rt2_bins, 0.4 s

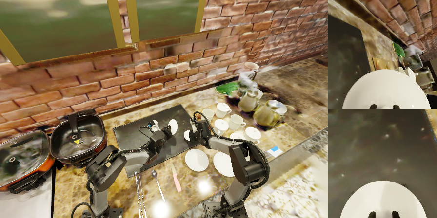R 440 -202 81, 70 19 -69, 25 -97 -1, 16. L 417 -38 181, 88 -44 -18, -10 -53 84, 16. Camera -109 25 900, 69 -4 -72, -4 -100 1

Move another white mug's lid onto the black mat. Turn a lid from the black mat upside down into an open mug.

0 126 130 107 128 127 128 255 131 135 146 71 142 164 255
